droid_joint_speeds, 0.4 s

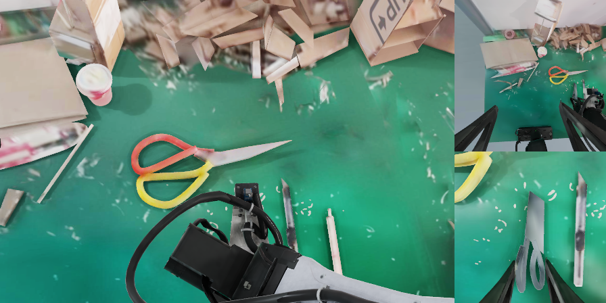R joints 57 91 43 -32 17 57, 191 -21 16, 34 0 -94, -3 -100 -1, 41. L joints 12 76 99 -85 7 10, 270 267 313, 49 -2 -87, -1 -100 1, 92. Camera 53 14 803, 36 -3 -93, -7 -100 0

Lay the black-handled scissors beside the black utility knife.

[0.00, 0.00, 0.00, 0.00, 0.01, 0.00, 0.62, 0.00, 0.00, 0.00, 0.00, 0.00, 0.00, 0.00]
